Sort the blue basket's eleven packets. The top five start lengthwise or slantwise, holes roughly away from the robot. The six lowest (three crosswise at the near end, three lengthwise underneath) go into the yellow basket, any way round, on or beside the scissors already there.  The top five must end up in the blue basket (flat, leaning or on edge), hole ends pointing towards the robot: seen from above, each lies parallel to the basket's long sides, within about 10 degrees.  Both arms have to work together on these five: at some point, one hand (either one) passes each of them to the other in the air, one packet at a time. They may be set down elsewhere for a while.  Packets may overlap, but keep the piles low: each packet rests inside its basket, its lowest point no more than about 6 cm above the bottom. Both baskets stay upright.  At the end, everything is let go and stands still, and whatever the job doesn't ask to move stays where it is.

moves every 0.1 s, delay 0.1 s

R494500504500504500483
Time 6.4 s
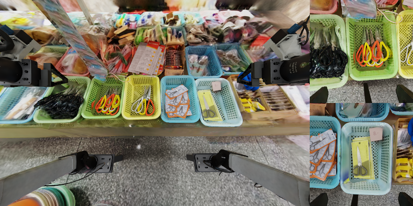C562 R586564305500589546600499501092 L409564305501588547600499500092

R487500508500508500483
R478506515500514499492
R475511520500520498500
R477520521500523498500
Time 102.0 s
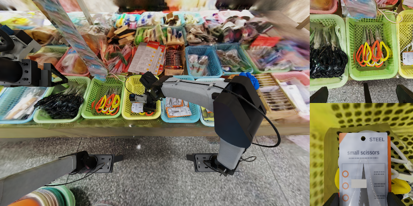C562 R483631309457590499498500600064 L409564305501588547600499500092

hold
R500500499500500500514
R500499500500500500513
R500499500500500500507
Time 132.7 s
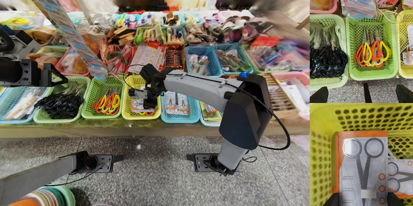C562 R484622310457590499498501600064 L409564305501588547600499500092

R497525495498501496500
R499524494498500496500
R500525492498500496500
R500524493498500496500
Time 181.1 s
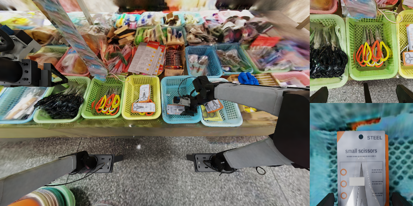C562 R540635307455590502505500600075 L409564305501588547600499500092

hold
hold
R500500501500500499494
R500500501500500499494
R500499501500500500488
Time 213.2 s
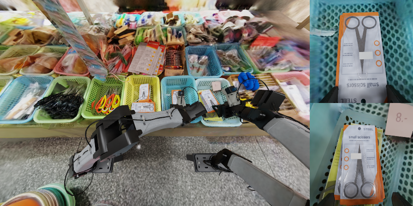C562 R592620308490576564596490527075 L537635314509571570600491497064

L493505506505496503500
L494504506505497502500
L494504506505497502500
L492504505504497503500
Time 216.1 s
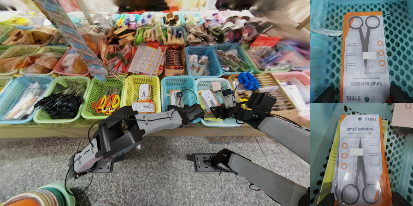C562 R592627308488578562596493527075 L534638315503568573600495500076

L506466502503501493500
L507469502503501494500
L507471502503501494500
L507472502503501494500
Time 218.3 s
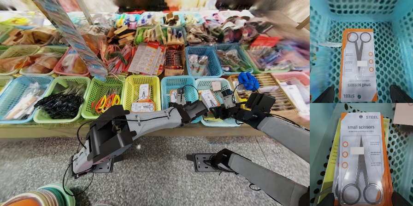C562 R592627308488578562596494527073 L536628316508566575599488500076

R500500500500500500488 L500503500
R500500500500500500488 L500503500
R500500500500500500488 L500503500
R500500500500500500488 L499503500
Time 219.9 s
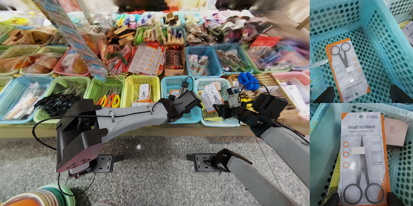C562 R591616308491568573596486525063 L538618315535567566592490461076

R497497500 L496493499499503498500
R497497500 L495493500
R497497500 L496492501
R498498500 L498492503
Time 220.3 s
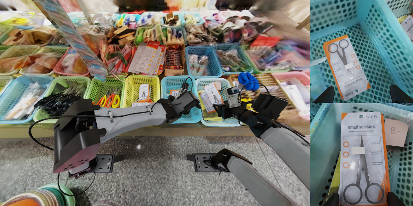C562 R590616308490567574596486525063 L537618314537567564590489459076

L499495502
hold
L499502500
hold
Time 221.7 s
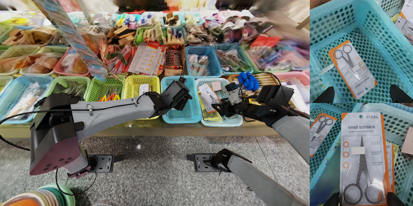C562 R583609308469574560587496549064 L532613318549568554580490440076

R483479516503472497500 L493494494499528506500
R482485516503472497500 L493494494499528505500
R481489515502472497500 L495491494500528504500
R481490515502473496500 L497487495502528502500
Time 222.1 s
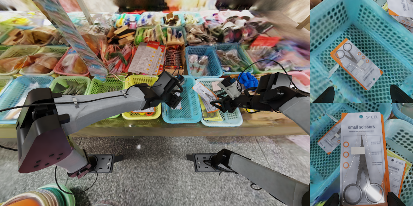C562 R576606310454576546571499571064 L526613318555574540564494424076

R482491516503473496500 L499483496503529501500
R482492515503473497500 L501477498503529500500
R483494515503473497500 L502474500504529499500
R483495515503473497500 L504476500505529498500
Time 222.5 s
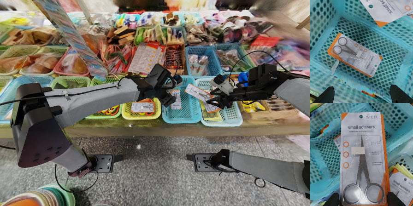C562 R570606312445578529549502587064 L522610318559577525544495410076

R484499514503474497500 L508483499504529498500
R485503514503474497500 L512489498503528499500
R488505512503477497500 L520498498502525499500
R492505511503481497500 L524508498501521500500
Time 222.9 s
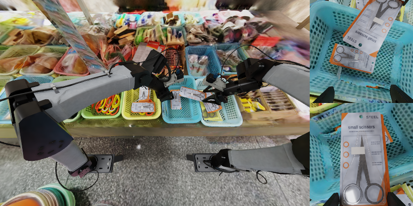C562 R563607314441579513525503597064 L522602318564576513520499402076

R496504509503485496500 L523513497499517500500
R499503508503488497500 L520512497499513500500
R500503508502491497500 L518510496499510499500
R501503507502492497500 L518509496498509499500
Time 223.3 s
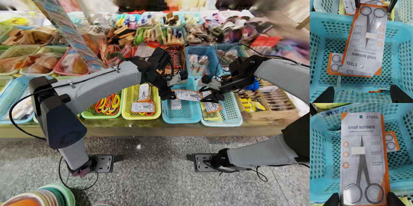C562 R561608315440580507514502599064 L526604319565576506508501400076

R500503507501493497500 L517510496497508500500
R500503507501493497500 L518512496497507500500
R501503507501494498500 L518512495497507500500
R502502506501495498500 L516512494497506500500
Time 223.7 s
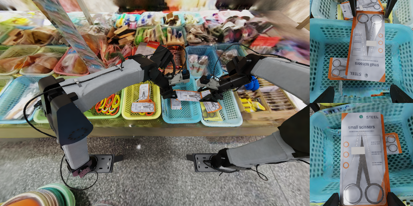C562 R560609315441581504508502600064 L528603320565576503504501400076

R503502505501496498500 L514511493497505500500
R503501506501497498500 L512511492497504500500
R503501506 L512511492497504500500
R503501506 L511511492497504500500
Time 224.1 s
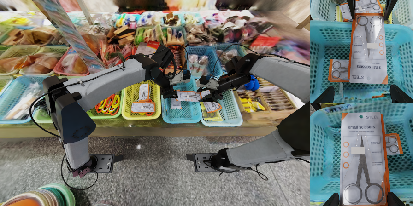C562 R560609316441581503506501600064 L529603320566575503503501400076

R502501504 L511511493496504500500
R501501502 L509510494497503501500
L505507496
L502502499
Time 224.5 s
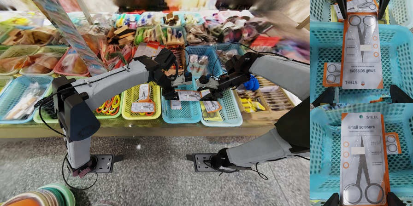C562 R561609317442582502505500600064 L532607318565576498500498400076

L501498500
hold
hold
hold
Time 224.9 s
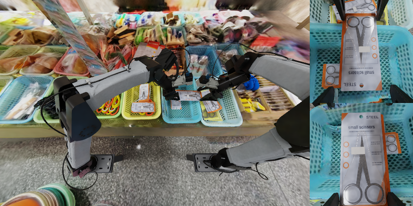C562 R561609317442582502505501600064 L532606318565576498499499400076

hold
L503505501
L506508501501500499500
L507510500
L506510499
L503512498
L502515499
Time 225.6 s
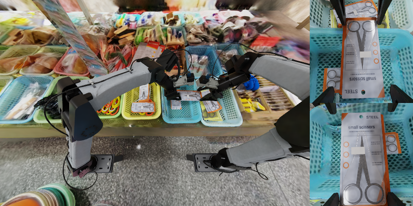C562 R561609317442582502505501600064 L535607318567574499498501400076

L503515500499500501500
L503514499
L502512499
L501508499
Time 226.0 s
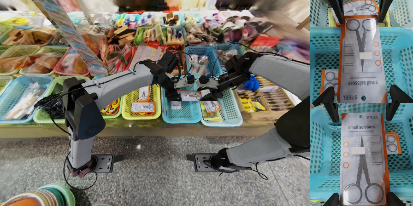C562 R561609317442582502505501600064 L536610318567575498497500400076

L500506499
L500506500
L500506500
L500506500
L499505499
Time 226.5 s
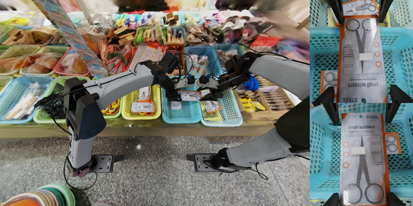C562 R561609317442582502505501600064 L536610318567574499497501400076

L498505498
L498505498
L498504499
hold
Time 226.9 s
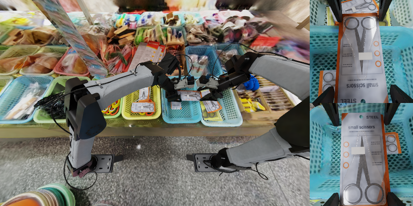C562 R561609317442582502505501600064 L536611318567575498497500400076

hold
hold
L499500500501499500494
L499500500501499500494
L499499500501500500488
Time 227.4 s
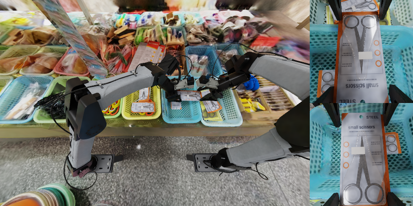C562 R561609317442582502505501600064 L536613317566575498498499400070

L500495501501500499488
L501494501501500499488
L501494501501500499488
L501494501501500499494
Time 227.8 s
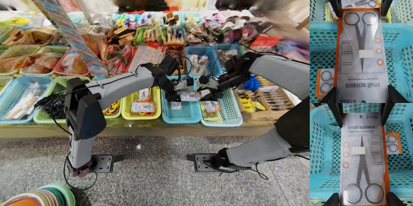C562 R561609316442582502505501600064 L536613318566575498498499400064

L501494501501500499494
L501494501501500499494
L501494501501500499504
L501494501
L501494501
L501494501
L501495501
L501495501
L501495501
L501495501
L501495501
L501495500
L501496500
L501496500
L501496500
L501496500
L501496500
L501496500
L501496500
L501497500
L501497500
L501497500
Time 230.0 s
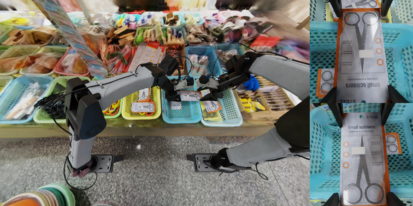C562 R561609317442582502505501600063 L536613318566575499498500400064

L501497500
R500500499500500500514 L500497500
R500500499500500500513 L500497500
R500500499500500500507
L499505499
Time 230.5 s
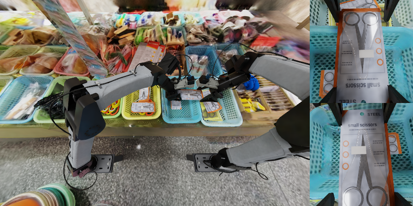C562 R561609317442582502505501600075 L536609318568574500499502400064

L498512498
L498513498498500502500
R508493499 L498512498498500502500
R516486498500501500500 L498513498497500502500
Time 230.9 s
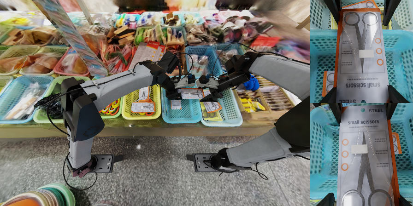C562 R561609316442581501505501600075 L536608318568573501499502400064

R523483499502507500500 L498513498497500502500
R529484502504513500500 L497513499498500503500
R527487499505519500500 L497511500498496503500
R523489495505523501500 L497509500498493502500
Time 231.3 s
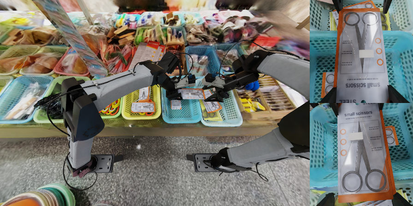C562 R569606317443582509515500599075 L536609318568573500498501400064

R521492491503525502500 L498505500498487502500
R521494490501527503500 L499497500499483501500
R522496490501528503500 L499485500500478500500
R522496489501528502500 L498476502501474498500
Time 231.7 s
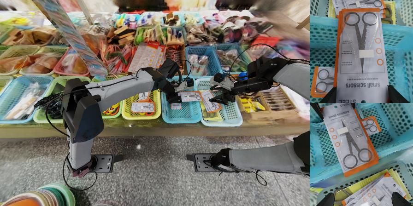C562 R576605315448580528541494591075 L537615316566575505511497401064

R523496489501528502500 L497474504501472498500
R524497489501528502500 L496478505500470498500
R524501490500529502500 L496484506500470499500
R524505489500529502500 L495488506500469499500
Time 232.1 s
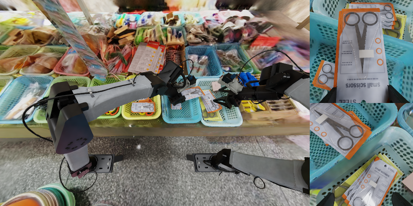C562 R583604313457578546564491576075 L538610315564574521535496406064

R523517489499529501500 L494489507501469498500
R523527489499530501500 L494487507502468498500
R520534489497528501500 L493486508503468498500
R518537488497527501500 L493484509503468497500
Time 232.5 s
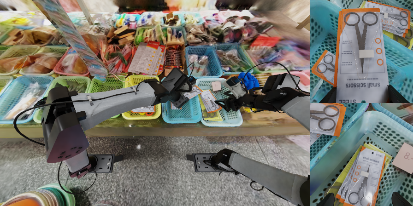C562 R589611312471575559582488556075 L538611314556575536558495419064

R516531490497524501500 L492484509504468497500
R515526489497521500500 L492484510504467496500
R512515492497515500500 L492486510505467496500
R509507494498510499500 L492488510505467497500
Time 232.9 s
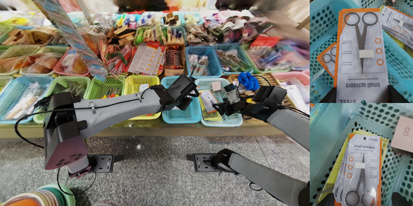C562 R592620311481576562591490540075 L538611313545574550578494438064

R508501496499506499500 L494498511505468497500
R506500497500504498500 L497508513506468496500
R505500497500503498500 L495526512505467498500
R506500496500503498500 L494537511505467499500
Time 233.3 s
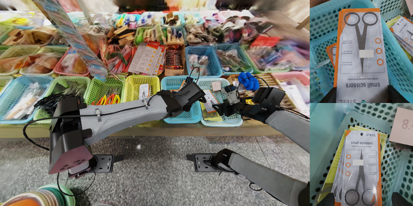C562 R593621311483576562592491537075 L538614313532572562592493461064

R505500497500502498500 L494535511505469499500
R503500498 L494528511506471498500
L496513512507478497500
L497508511508480497500
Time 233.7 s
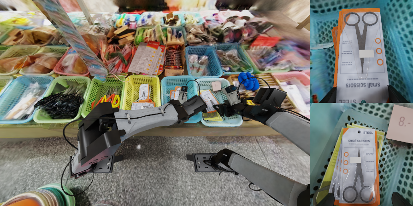C562 R594621310485577562593489536075 L536627313515573567599494485064

L498507510507482498500
L498506509507486499500
L498509508506491500500
L497508508506494501500
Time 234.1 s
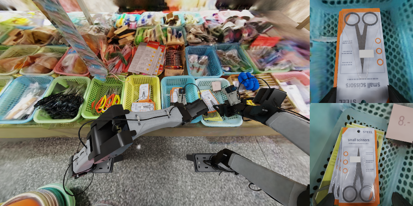C562 R594621310485577562593489535075 L536631314508571570600492496064

L498508507506495501500
L497509507505496502500
L496511505504497503500
L495513505504497504500
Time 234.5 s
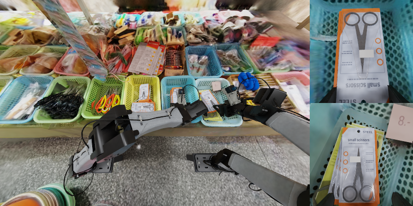C562 R594621310485577562593489535075 L537632315509570571599489498064

L494514504504497504500
L493514504504497504500
L493514504504497505500
L492512504504498505500
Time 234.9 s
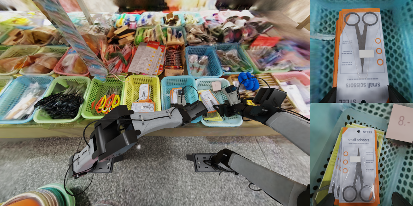C562 R594621310485577562593489535075 L537633315509570571599488498064

L492511504504498505500
L492509504504498505500
L493507504504498505500
L493507504504498505500
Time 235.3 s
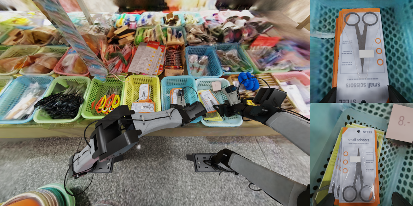C562 R594621310485577562593489535075 L537634315509569572599489499064

L494507503503498505500
L495505502502499504500
L498501501
L499498500
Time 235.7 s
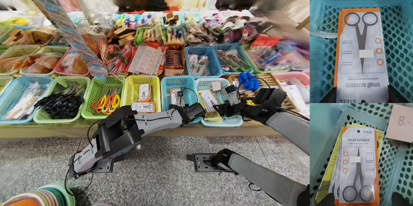C562 R594621310485577562593489535075 L535636316505568573600492500064

hold
hold
hold
L501498500
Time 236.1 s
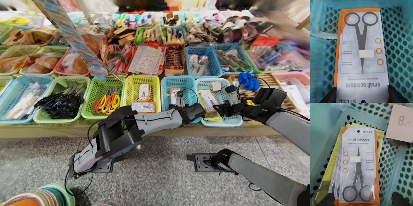C562 R594621310485577562593489535075 L535636316505568574600493500064

L501498500
L502498500
L502498500
L502498500
R497507498498500502500 L502498500500500498514
R494514497497501503500 L502498500500500499513
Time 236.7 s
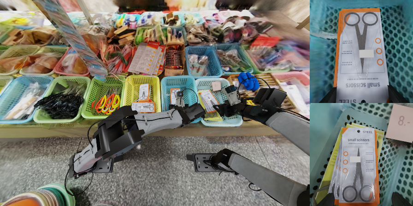C562 R594621310485577562593489535075 L535636316504568573600494500068

R495519497497500503500 L502498500500500499507
R495521497496500503500 L502498500
R497520498496500503500 L502492501501500498500
R498516499497500503500 L502486501501500497500
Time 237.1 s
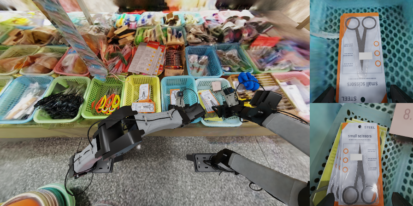C562 R594625309485577562593490535075 L535636316504568573600494500076

R498512500498500502500 L501486501501500497500
R497508499498500502500 L501483501501500497500
R497507499498500502500 L501479501502500496500
R497506499498500502500 L502476501502500496500
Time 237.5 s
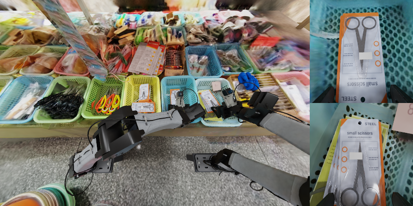C562 R594627310485577562593490535075 L535636316504568573600494500076

R497506499497500502500 L501473501502500495500
R497506499497500503500 L502471501503500495500
R498504499 L501470500503500495500
R498502500 L500472500503500495500
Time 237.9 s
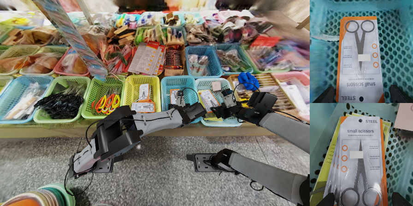C562 R594628309484578561593492535075 L536633316506567574600492500076

L500477500502499496500
L498481500502499497500
L498484501502499498500
R500498501 L498484501
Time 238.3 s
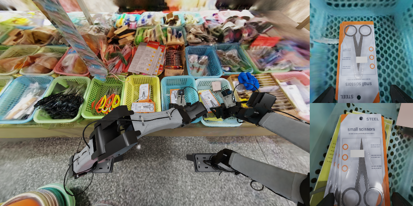C562 R593629309484578560593493535075 L536632316507566574600491499076

R501498501 L498484501
R501498502 L498484501501499497500
R501498502 L498485500
R501498502 L498489500
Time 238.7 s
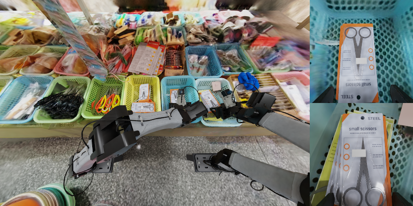C562 R593629309483578560593494535075 L536628316508565575599489499076

R501497502 L497497500
R501497502 L497505500
R502497502 L498507499
R502498502 L499505500
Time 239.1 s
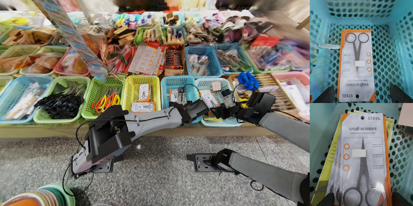C562 R593629309483578560593494535075 L536626316508565576599488500076

R501498501 L499504500
L499504500
L499504500
L500503500
L500503500
L500503500
L500503500
L500502500
L500503500
L500502500
L500502500
L500502500
L500502500
L500502500
R500500501500500499494 L500502500
R500500500500500499494 L500502500
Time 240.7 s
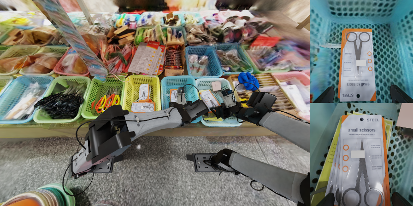C562 R593628309483578560593493535073 L536627316508565575599488500076

R501500500500500499488 L500502500
R501500500500500499488 L500502500
R501500500500500499488 L500502500
R501500500500500499488
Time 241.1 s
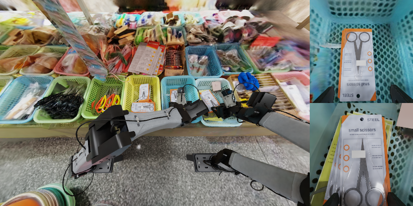C562 R593628309483578560593493535063 L536627316508565575599488500076

R501500500500500499494
R501500500500500499494
R500493500503500499494 L501494500500508501500
R499486501506501498504 L501487500500516501500
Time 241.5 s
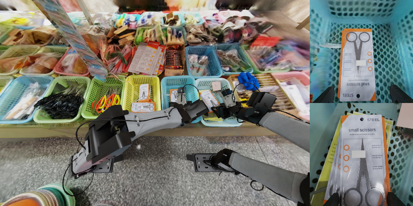C562 R593628309483578560593493535063 L536627316509565576599487499076

R496480501508500498500 L501478498500524501500
R494479499508500499500 L503460500501527499500
R491481497508500500500 L505449503501528498500
R489482496508500501500 L506450502501529499500
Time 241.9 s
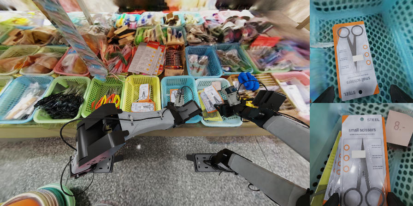C562 R594618311489571570593482533063 L536625315524567571597489478076

R488494494504500503500 L506464499501523499500
R488505494500500505500 L505475498501515499500
R489512494497500506500 L505482497501509499500
R490512494497499506500 L504482499502506498500
